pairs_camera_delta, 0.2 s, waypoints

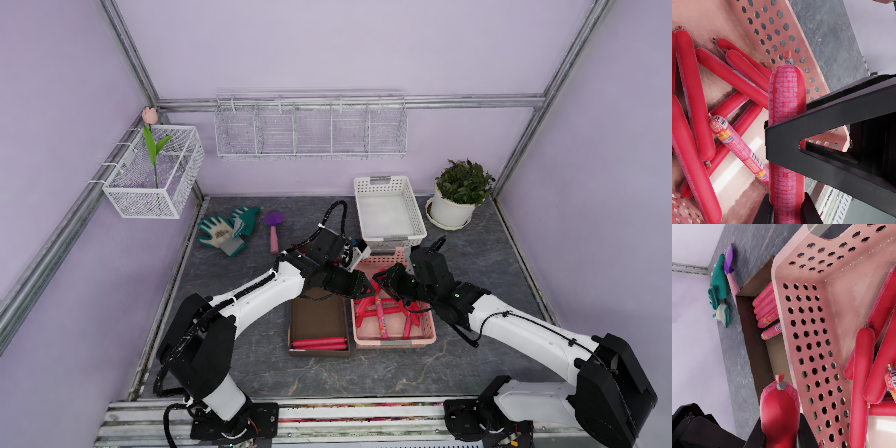R 110 145 814, -63 -3 78, 56 67 48, 16. L 85 173 795, 77 39 51, 57 -5 -82, 15. Camera 870, 0 -64 -77

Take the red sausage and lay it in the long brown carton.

R: position x=+0 y=+0 z=+0 grip=+13 | L: position x=+0 y=+0 z=+0 rotation rx=-0.1 ry=+0.0 rz=+0.0 grip=-6
